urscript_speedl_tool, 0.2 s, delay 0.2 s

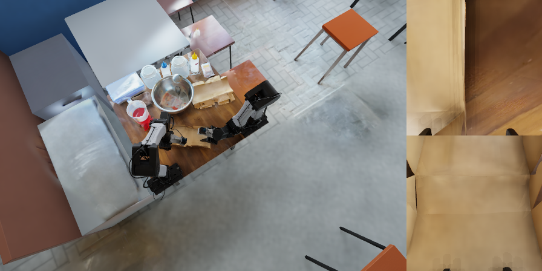R 0 1112 345, -78 63 5, 7 1 100, 41. L -203 1096 292, -1 99 -14, -9 -14 -99, 58. Camera 1128, 0 95 30, 100 0 0

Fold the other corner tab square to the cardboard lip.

speedl(in_tool([0.000, 0.000, 0.000, -0.02, 0.00, 0.02]), a=5) # right
rq_move(146) # right
speedl(in_tool([-0.005, 0.016, 0.000, 0.00, 0.00, 0.00]), a=5) # left
rq_move(97) # left
